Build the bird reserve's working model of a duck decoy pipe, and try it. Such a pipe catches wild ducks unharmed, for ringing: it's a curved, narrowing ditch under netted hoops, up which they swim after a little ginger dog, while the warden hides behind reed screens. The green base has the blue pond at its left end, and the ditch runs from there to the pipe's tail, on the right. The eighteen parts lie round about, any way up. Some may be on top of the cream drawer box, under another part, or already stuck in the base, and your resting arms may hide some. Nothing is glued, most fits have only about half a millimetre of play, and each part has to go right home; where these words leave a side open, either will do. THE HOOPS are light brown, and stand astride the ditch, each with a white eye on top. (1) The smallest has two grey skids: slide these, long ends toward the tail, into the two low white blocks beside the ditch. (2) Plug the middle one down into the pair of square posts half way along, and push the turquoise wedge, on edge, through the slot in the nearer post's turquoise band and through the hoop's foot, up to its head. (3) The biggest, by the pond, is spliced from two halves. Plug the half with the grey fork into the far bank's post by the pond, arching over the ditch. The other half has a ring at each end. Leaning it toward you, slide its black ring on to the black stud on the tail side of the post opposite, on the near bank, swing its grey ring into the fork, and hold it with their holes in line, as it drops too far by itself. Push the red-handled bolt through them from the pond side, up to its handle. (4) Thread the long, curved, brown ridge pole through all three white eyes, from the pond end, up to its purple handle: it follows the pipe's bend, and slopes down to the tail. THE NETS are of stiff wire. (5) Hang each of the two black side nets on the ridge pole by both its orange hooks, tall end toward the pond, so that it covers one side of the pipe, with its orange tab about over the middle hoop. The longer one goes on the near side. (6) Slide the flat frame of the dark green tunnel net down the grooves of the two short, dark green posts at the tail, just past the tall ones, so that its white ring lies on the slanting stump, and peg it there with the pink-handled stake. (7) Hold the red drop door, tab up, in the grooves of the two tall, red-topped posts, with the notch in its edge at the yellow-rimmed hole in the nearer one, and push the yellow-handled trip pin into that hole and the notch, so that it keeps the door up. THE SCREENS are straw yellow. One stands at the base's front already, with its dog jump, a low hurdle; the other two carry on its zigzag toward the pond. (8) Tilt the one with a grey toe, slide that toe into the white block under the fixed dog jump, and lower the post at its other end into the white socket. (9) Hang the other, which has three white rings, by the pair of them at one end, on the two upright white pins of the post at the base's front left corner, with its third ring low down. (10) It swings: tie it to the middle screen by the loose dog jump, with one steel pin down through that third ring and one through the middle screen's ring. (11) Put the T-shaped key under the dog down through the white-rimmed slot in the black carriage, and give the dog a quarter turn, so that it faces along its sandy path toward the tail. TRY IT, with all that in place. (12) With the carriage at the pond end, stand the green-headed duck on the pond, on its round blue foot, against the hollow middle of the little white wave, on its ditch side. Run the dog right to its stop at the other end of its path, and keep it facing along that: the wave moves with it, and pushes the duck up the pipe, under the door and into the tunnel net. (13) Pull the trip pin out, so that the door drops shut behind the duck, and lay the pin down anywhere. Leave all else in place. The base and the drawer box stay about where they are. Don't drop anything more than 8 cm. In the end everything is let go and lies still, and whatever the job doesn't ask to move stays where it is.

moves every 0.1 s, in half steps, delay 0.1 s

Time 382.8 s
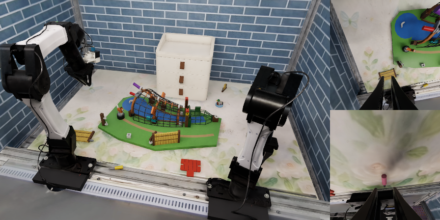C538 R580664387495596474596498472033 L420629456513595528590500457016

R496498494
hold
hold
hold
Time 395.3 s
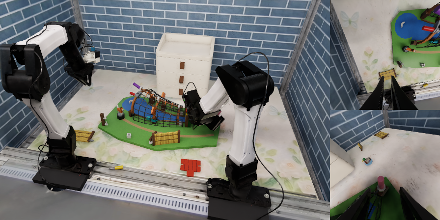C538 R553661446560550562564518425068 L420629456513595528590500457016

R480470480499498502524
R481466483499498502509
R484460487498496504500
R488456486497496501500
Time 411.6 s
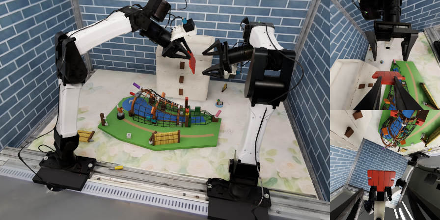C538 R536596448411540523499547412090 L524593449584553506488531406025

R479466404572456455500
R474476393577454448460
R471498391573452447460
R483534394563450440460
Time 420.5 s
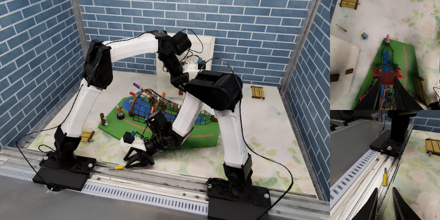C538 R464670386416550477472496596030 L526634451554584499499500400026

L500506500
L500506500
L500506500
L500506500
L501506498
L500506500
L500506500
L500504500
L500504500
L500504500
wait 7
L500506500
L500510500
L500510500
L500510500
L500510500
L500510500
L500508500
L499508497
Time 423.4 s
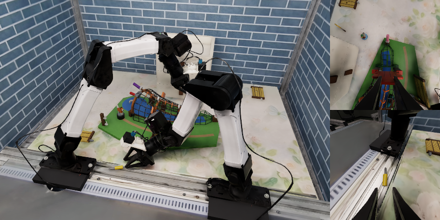C538 R464670386416550477472496596030 L526636451554584499499500400026

hold
L500506500
L500512500
L499512502
L501516503
L500514500
L500516500
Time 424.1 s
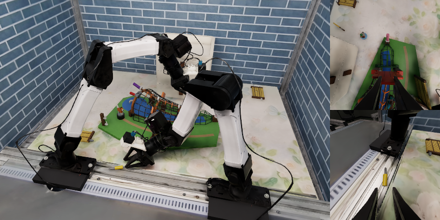C538 R464670386416550477472496596030 L526638451554584499498500400026

L502516501
L500516500
L500512500
L502514501
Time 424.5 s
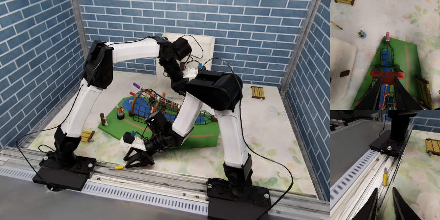C538 R464670386416550477472496596030 L526641451553585499498499400026

L502510501
L500508500
L500512500
L500518500
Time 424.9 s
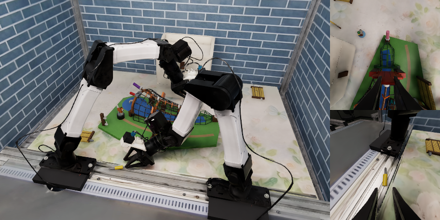C538 R464670386416550477472496596030 L526642451554584499498500400026

L500522500
L500522500
L500512500
L500504500
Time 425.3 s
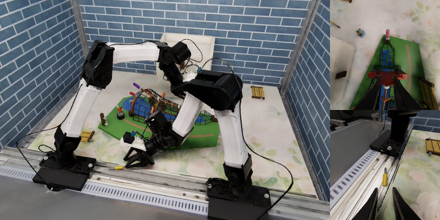C538 R464670386416550477472496596030 L526645451554584499498500400026

hold
hold
L500504500500500500509
L500506500
L500506500
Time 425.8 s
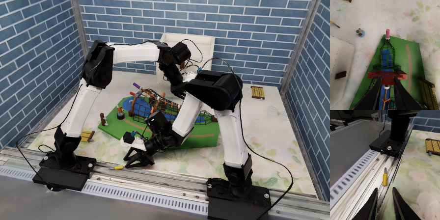C538 R464670386416550477472496596030 L526645451554584499498500400026

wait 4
L500496500
L500492500
L500492500
L500492500
L500492500
L500492500
L500492500
L500492500
L500494500
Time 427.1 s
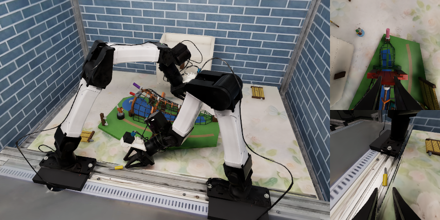C538 R464670386416550477472496596030 L526646451554584499498500400026

L500494500
L500494500
L500496500
hold
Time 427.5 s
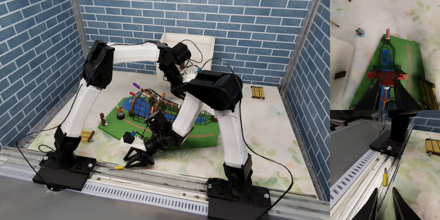C538 R464670386416550477472496596030 L526645451554584499498500400026

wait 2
R488502502499506502500
R478504506501510503500
R471508503501512503500
R472512503499514502500
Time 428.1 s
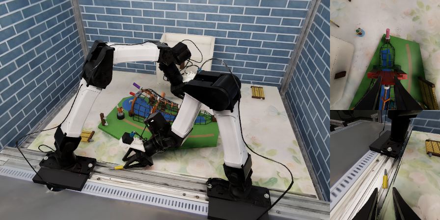C538 R462671385416550478473496596030 L526645451554584499498500400026

R473506508499514502500
R477504508501512503500
R480502506501508503500
R481504505499506502500
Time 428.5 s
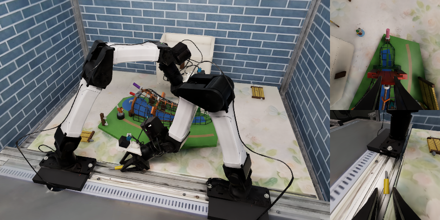C538 R460673384415550481476496597030 L526645451554584499498500400026

R481506503
R483504504
R488502503
R493502506
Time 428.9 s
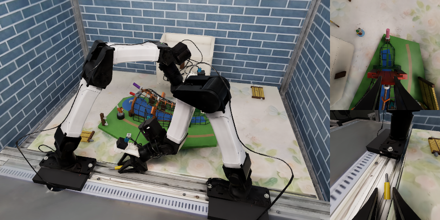C538 R458673383415549481476496597030 L526645451554584499498500400026

R495502507
R495502507
R495502507
R497502507
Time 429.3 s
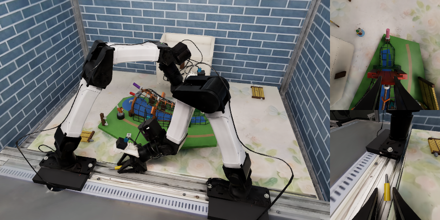C538 R457673383415549482477496597030 L526645451554584499498500400026

R498502506
hold
hold
hold
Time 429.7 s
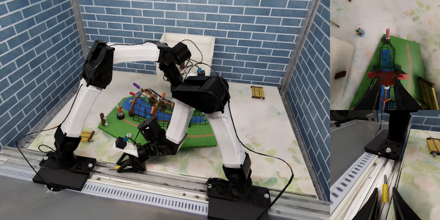C538 R457673384415549483478496598030 L526645451554584499498500400026

R502502501501500498471
R502502501501500498471
R503502499501500498488
R503502499501500498490
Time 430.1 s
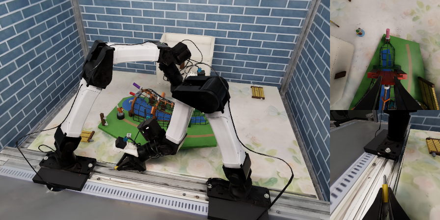C538 R457673384414549483478496598011 L526645451554584499498500400026

R503502499501500498490
R503502499501500498490
hold
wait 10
R506494496496500494490
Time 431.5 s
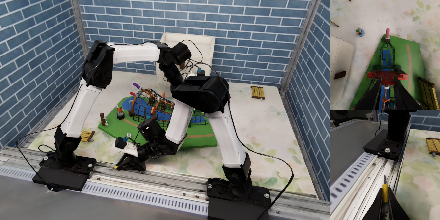C538 R457673384415549483479496598011 L526645451554584499498500400026

R512486492493500491490
R521458511490518483490
R525432533486536481490
R535408559487560484490
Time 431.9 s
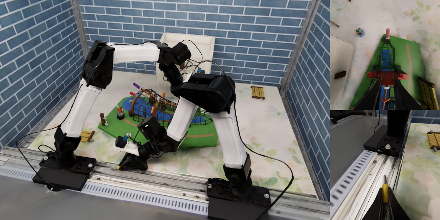C538 R460671384418556485482500598011 L526645451554584499498500400026

R545402576486578487490
R565426587483592488490
R582448588481598489490
R599470584480602491490
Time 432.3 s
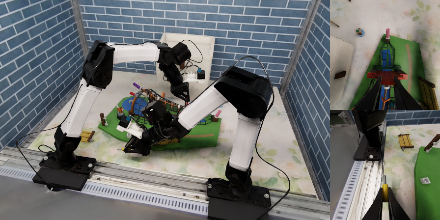C538 R467655394423562515522503598011 L526645451554584499498500400026

R609474586482606497490
R612472583488604503490
R610466578493602510490
R615466572499600517490
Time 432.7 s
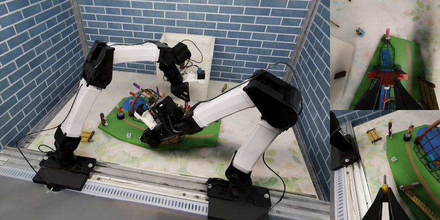C538 R482651403441568544564506577011 L526645451554584499498500400026

R617466568502598520490
R627466564509600526490
R632462562515604531490
R632462557522600540490
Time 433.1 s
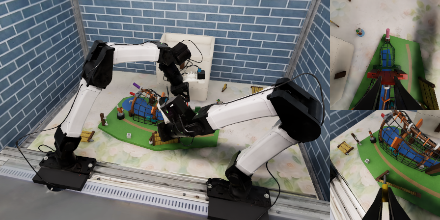C538 R499648410463564567590508542011 L526645451554584499498500400026

R628460558528596547490
R603478564526576540490
R577494573525556533490
R539498576519534526490
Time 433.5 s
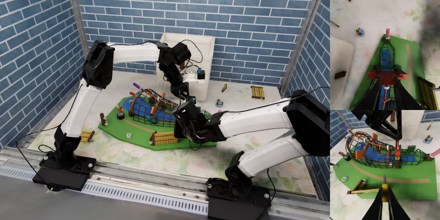C538 R517649417487555583599514506011 L526645451554584499498500400026

R513496571518518523490
R495488561515510520490
R493490551513504516490
R489486536511502516490
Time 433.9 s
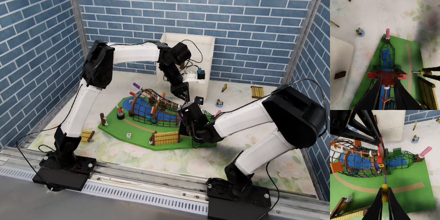C538 R522654424496554584599515495011 L526645451554584499498500400026

R484480526513500516490
R480474520513498516490
R484474517513498516490
R485478515510498513490
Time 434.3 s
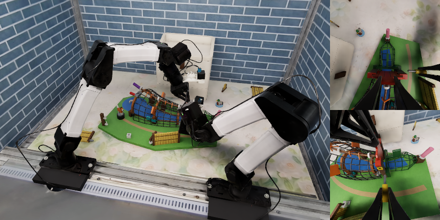C538 R522654426496553584599516495011 L526645451554584499498500400026

R487478514510498513490
R490482513508498512490
R491484511507500509490
R493490506506500507490
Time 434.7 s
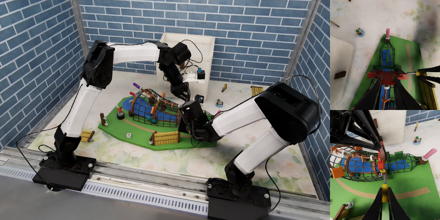C538 R521652428493551586598521496011 L526645451554584499498500400026

R497494503
hold
hold
hold
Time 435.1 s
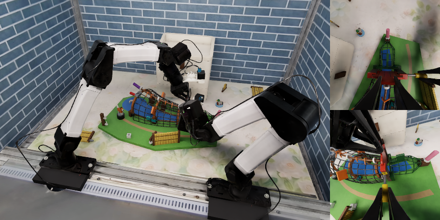C538 R520651428492549587597522496011 L526645451554584499498500400026

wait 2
R501502503
R500502504498498499490
R500502509
R500500511
R499498513
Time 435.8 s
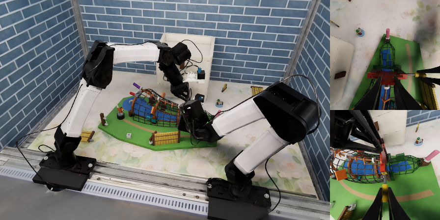C538 R521652429492550586597522496011 L526645451554584499498500400026

R496494514
R497490512
R495488511
R494486508
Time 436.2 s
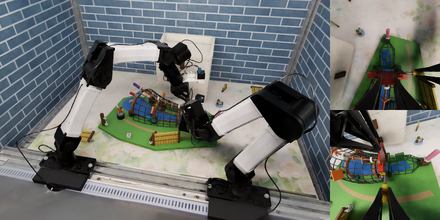C538 R521653429492551586598521496011 L526645451554584499498500400026

R494486508
R494486508
R494486508
R494486508
R494488508
R495488507
R500500500500500500490
hold
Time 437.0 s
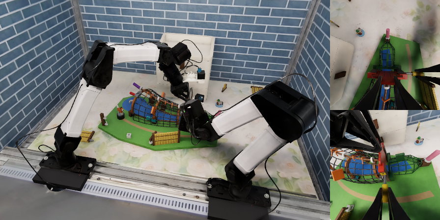C538 R521653429492551585598521497011 L526645451554584499498500400026

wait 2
R496494494
R492490488504500500490
R492490488
R497490492
R504494495
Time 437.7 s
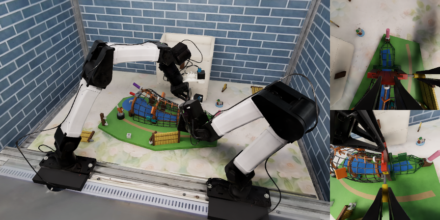C538 R519652428490550586598521499011 L526645451554584499498500400026

R506496496
R506496496
R506496496
R506498496
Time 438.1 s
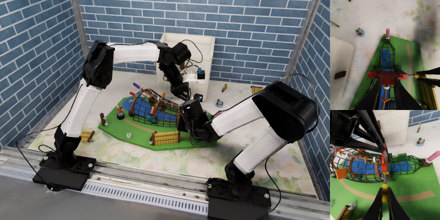C538 R519652428491550586598521498011 L526645451554584499498500400026

R504500495
R504504495
R503506497
R503506499
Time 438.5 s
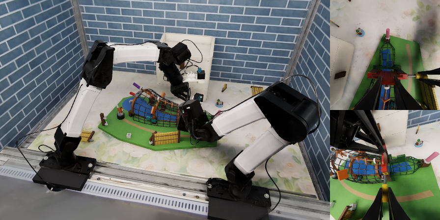C538 R520651428492549587598521497011 L526645451554584499498500400026

R503504499
R501504498
R501504498
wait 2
R503502503
R505502509
R504502511
R500502511
R495502511500498500490
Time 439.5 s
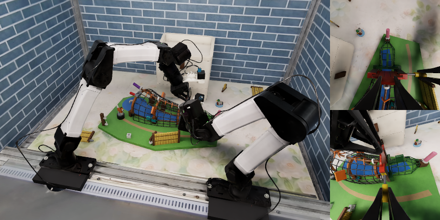C538 R521652429494549587598521495011 L526645451554584499498500400026

R493500512
R491496511
R491492511
R489492510
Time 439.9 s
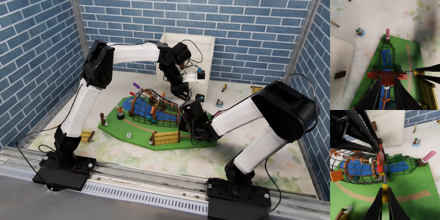C538 R521653429495550586598520494011 L526645451554584499498500400026

R489490510
R489490510
R489490510
R490492509
R492492508
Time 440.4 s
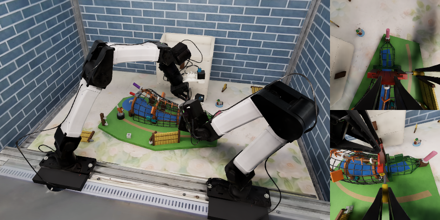C538 R521653429494551586598519495011 L526645451554584499498500400026

R492490508
R500500500500500500490
hold
hold
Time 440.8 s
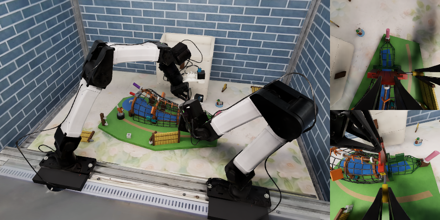C538 R521653429493551586598519496011 L526645451554584499498500400026

hold
R498498495
R497496492500498500490
R495492491502498501490
R495488491
R495490491
R498492490
R502500490
R502502490
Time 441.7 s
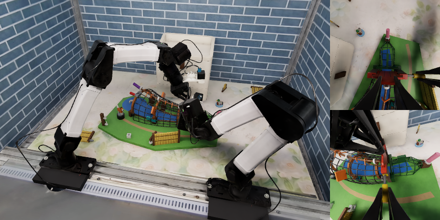C538 R520652429492550586598520497011 L526645451554584499498500400026

R504502491
R504502491
R506504492
R508506492
R507508494
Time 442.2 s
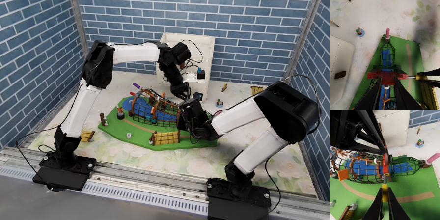C538 R519651429492550586598520498011 L526645451554584499498500400026

R506508496
R505506498
R503504499
R503504499
